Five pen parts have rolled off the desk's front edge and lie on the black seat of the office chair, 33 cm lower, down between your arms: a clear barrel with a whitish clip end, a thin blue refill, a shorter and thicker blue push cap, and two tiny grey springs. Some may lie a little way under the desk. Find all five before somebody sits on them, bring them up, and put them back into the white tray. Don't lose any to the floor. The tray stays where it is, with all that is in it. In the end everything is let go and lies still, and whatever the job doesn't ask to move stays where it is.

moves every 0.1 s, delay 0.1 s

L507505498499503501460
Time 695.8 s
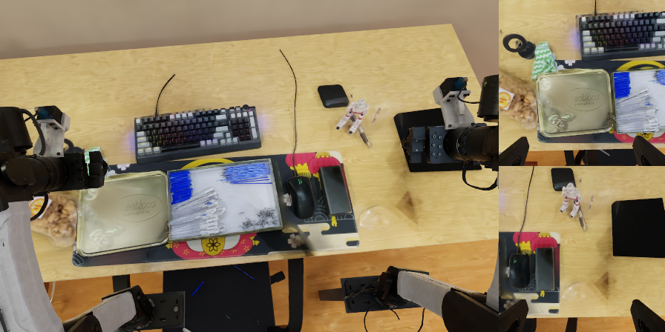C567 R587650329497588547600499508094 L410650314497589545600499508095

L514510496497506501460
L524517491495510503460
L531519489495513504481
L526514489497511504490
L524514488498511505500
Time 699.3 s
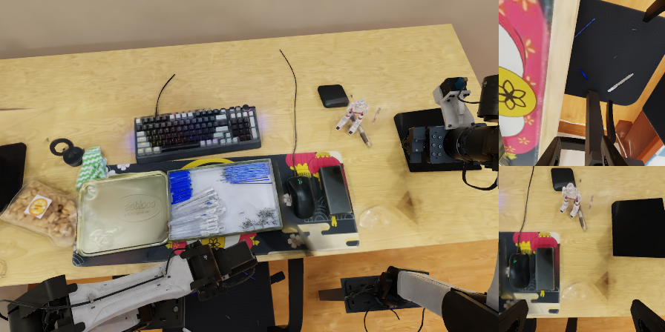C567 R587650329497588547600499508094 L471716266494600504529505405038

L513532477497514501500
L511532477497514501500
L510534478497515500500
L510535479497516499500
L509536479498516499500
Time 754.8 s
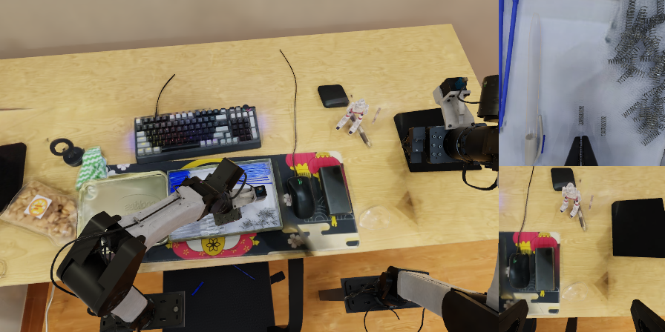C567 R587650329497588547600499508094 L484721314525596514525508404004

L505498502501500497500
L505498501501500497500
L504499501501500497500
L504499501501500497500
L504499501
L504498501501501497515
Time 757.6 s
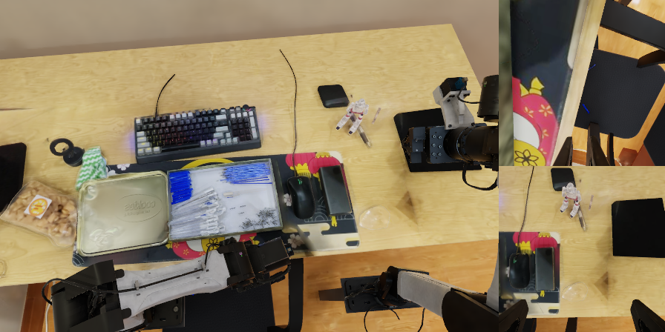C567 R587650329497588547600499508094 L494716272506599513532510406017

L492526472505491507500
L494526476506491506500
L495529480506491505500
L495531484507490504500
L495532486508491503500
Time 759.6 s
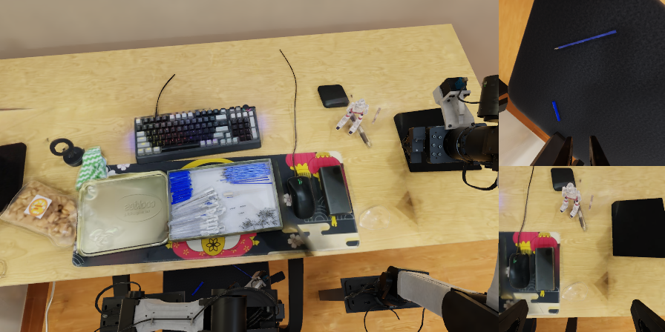C567 R587650329497588547600499508094 L481779258475594525564535432017

L489533517507488498500
L485532517507488497500
L483529516507489496500
L477525516507489495500
L472520515507488493500
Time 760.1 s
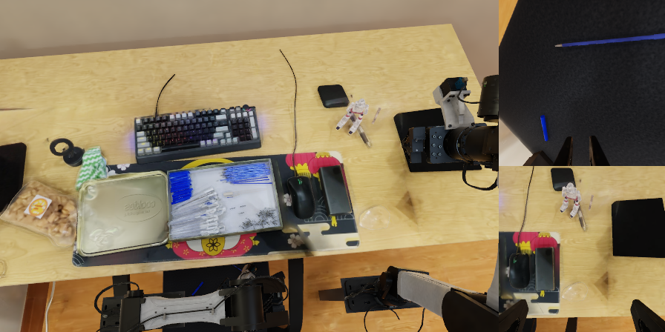C567 R587650329497588547600499508094 L474794262474593525575536444017

L469516514507489492500
L464508512507489492500
L466502511507489490500
L471498510507490489500
L483498510506493491500
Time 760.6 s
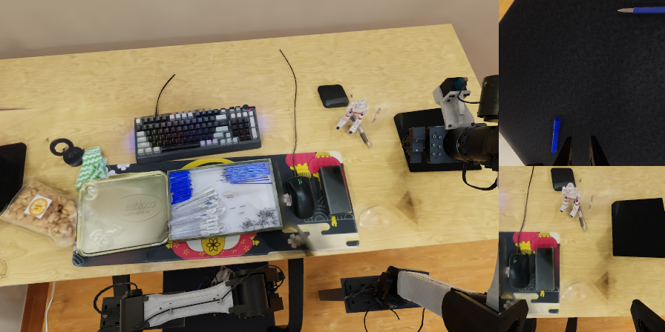C567 R587650329497588547600499508094 L458800263477594525585532458017

L489497509506494491500
L493496508506495492500
L488494507506495494500
L484494506505496496500
L489495506505496498500
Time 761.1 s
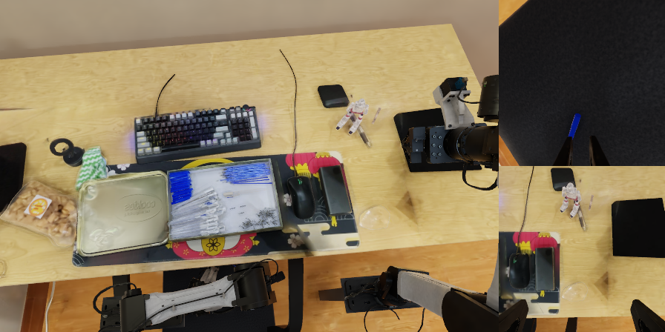C567 R587650329497588547600499508094 L452799264485595527591524465017

L492498506504497498500
L493500506504498499500
L489502505504498500500
L488500505504498502500
L490501505504499502500
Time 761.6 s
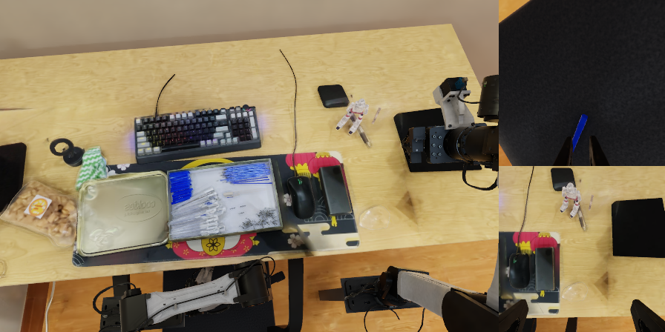C567 R587650329497588547600499508094 L450800264489596527593519469017

L493502505504499502500
L493501505503499503500
L495500505503499503500
L498499506503499502500
L498499505503500502500
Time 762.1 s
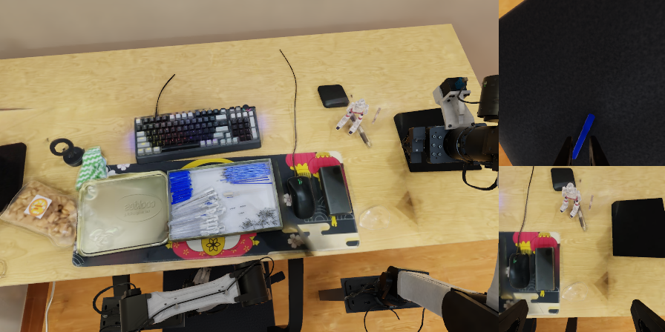C567 R587650329497588547600499508094 L448801264489596528593519470017

L497499505503500502500
L497499505503500503500
L496499505503500503500
L495499505503500503500
L495499505503500503500
L495499505503500503500
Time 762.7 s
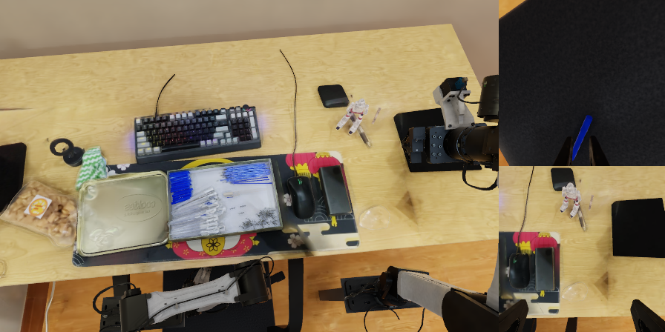C567 R587650329497588547600499508094 L449801264490596528594518470017

L495499505503500504500
L495499505503500504500
L495499504502500504500
L495498503502500503500
L495498503502500503500
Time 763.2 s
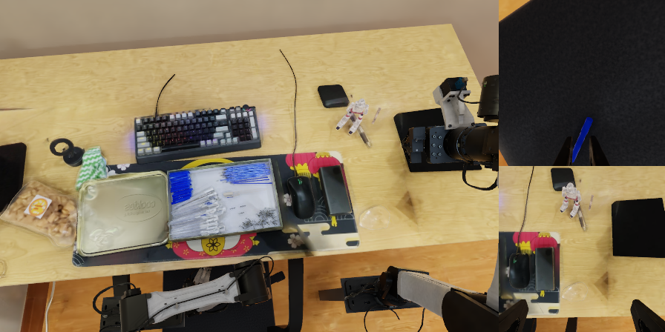C567 R587650329497588547600499508094 L449801265490595529594519470017

L495498503502501503500
L495498503502501503500
L496503502502500503515
L497506501502500503515
L497509500502500504509
L495506500502500504500
L494505500502501504500
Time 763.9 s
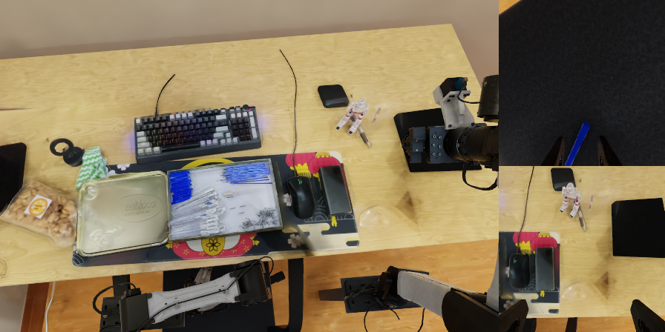C567 R587650329497588547600499508094 L450803265490595529594518472032

L492506501502501504500
L493506501502500504500
L495506502502501504500
L495507502502501504500
L495506502501501504500
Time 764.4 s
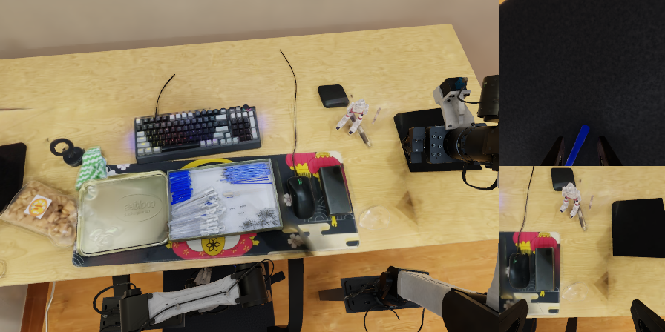C567 R587650329497588547600499508094 L449805264490595529594518472032

L495506502501501504500
L495506502501501504500
L496506501501501504500
L495506501501501504500
L495506501501501504500
L495506501501501504500
L495506501501501504500
L495506501501501504500
L495506501501501504500
L495506501501501504500
L495506501501501504500
L495506501501501504500
L495506501501501504495
L495506502501501504495
L495506502501501504492
L494505502502501505492
L493505502502501505492
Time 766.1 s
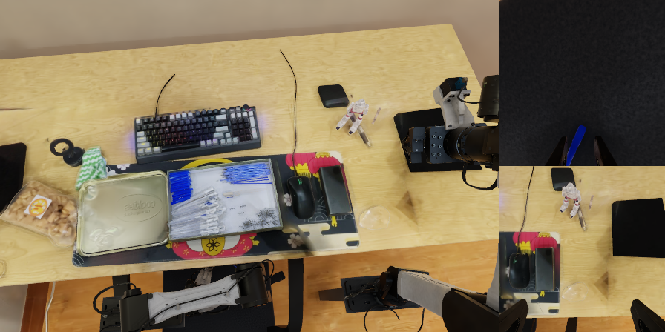C567 R587650329497588547600499508094 L450805264491595529594517471024

L491505502502501506492
L490505503502501506492
L489504503502501506493
L488504503502501507494
L487504503502500507495
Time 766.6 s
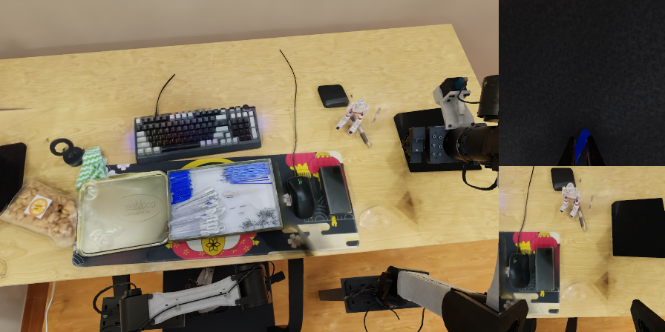C567 R587650329497588547600499508094 L452805264493596528594515471011

L486504503502500508495
L485504503503500508495
L484503503503501508500
L484503503502501508500
L484503503503500508500
L484503503503501508506
L484503503502500508500
L484503503502500508500
L484503503503501508500
L484503503503501508500
L485503503502500508500
L484503503502500508500
L485503503502501508500
L484503503502501508500
L484503503503501508500
L485503503503500508500
L484503503502500508500
L484503503502500508500
L487498504502501508500
L490492506502501508500
L499481508502505509500
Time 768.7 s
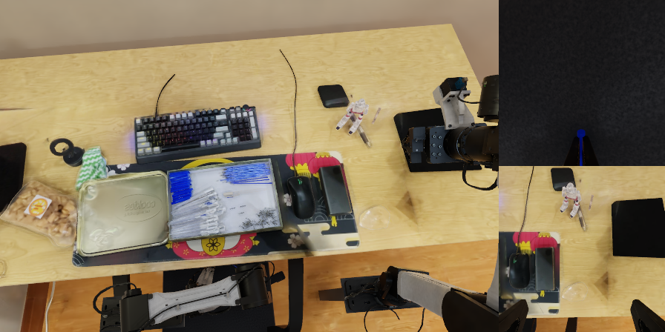C567 R587650329497588547600499508094 L452806264494596528594515471005

L509470509502508510500
L526461504502515510500
L538458500502521510500
L538456492502525512500
L531454486502527514500
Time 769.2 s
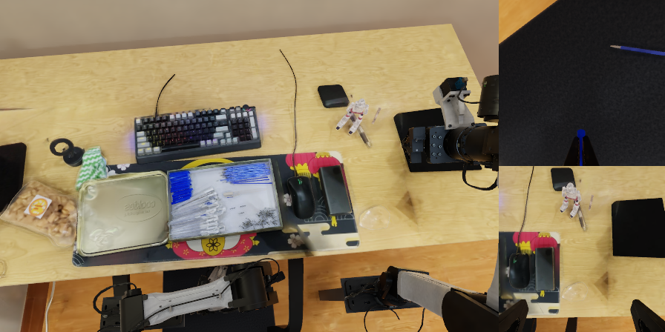C567 R587650329497588547600499508094 L465795266495595530590518460005

L524449484503526515500
L521445484503525514500
L517440486504524512500
L515437487504523510500
L512436491504521509500
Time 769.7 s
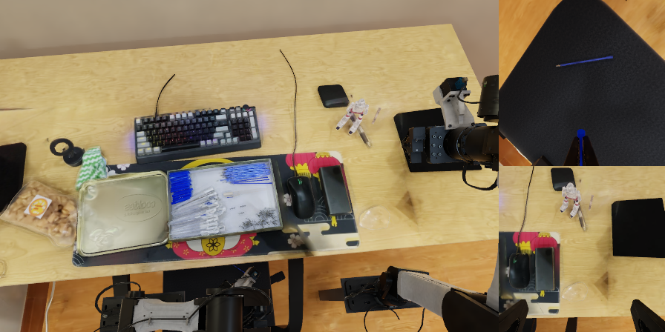C567 R587650329497588547600499508094 L482775260500595532572522434005

L509435493504520508500
L508435498504519508500
L511434500504519506500
L513433505503518505500
L514432509503517504500
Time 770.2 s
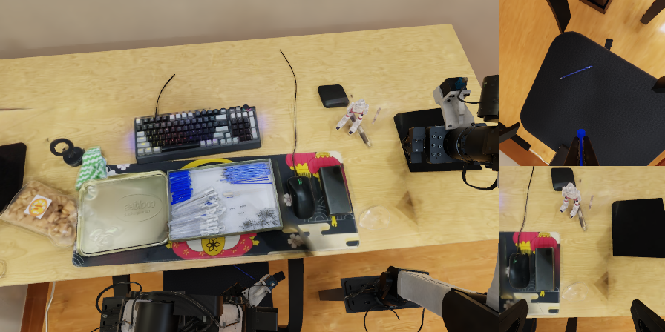C567 R587650329497588547600499508094 L491750257507594533556523421005

L512432515503516504500
L510433521502515504500
L508435528501515504500
L508438531500516503500
L507443537500516503500
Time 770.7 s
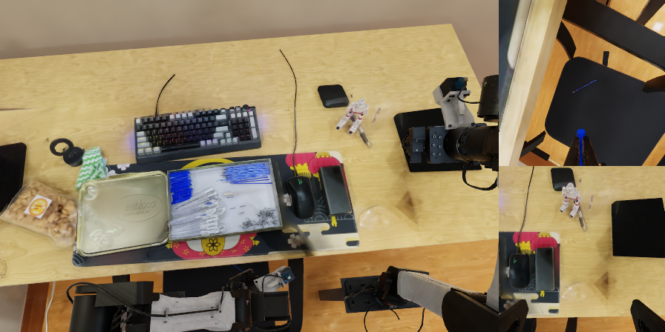C567 R587650329497588547600499508094 L498725266514593533544524414005

L506447541500516503500
L503459541500515503500
L502467538500514503500
L502473534500514502500
L504479535500513501500
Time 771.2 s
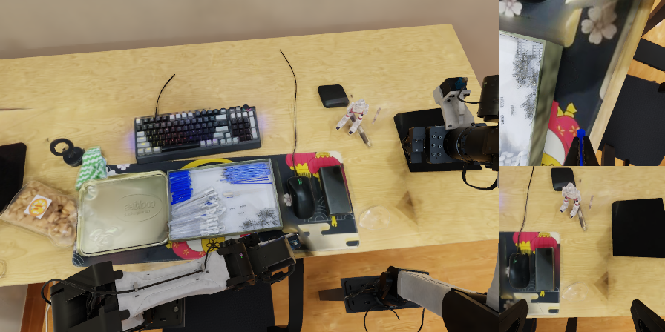C567 R587650329497588547600499508094 L500711284515594532535525410005

L507485538499512501500
L507491539499512501500
L510498538498512501500
L512502537498512499500
L516504536498512498500
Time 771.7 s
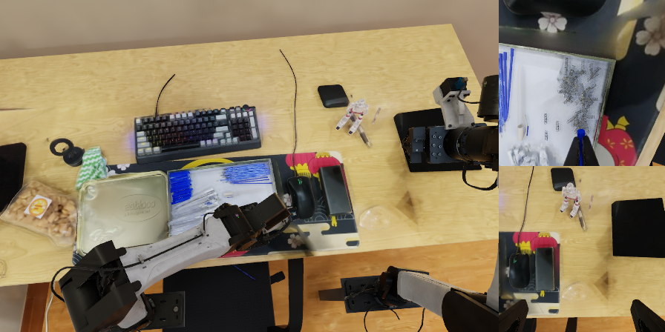C567 R587650329497588547600499508094 L499710301514595529527525407005

L516500525500510497500
L517501520500509495500
L517501517500508495500
L517504518500507495500
L516503519501506495500
